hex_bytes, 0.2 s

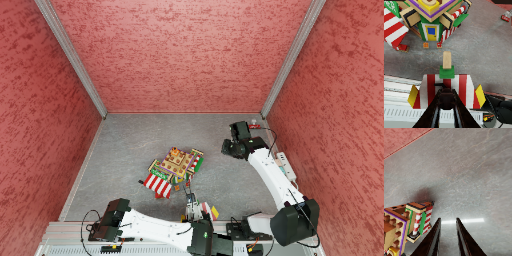R 181 704 439, -14 87 48, 95 26 -19, 27. L 32 746 166, 4 76 65, 96 -20 18, 20. Camera 893, 1 77 63, 100 -1 0

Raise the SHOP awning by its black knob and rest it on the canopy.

800800800800800800B1F8307D88F18CA855803F34
